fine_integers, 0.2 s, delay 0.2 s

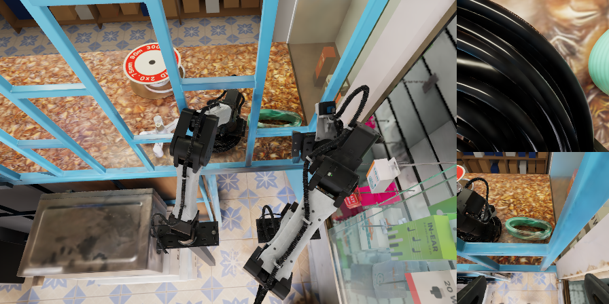R 191 -210 338, 84 1 -54, 2 -100 1, 94. L 412 -9 18, 26 -14 -96, -26 -96 8, 76. Camera -163 27 933, 46 -1 -89, -6 -100 -2
19145,-20997,33797,-27534,-369,-15090,9400,41159,-892,1776,29767,-3760,4166,7597

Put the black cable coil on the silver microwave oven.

19147,-20992,33805,-27530,-373,-15094,9400,44977,-1110,10105,29454,-3719,7745,3621
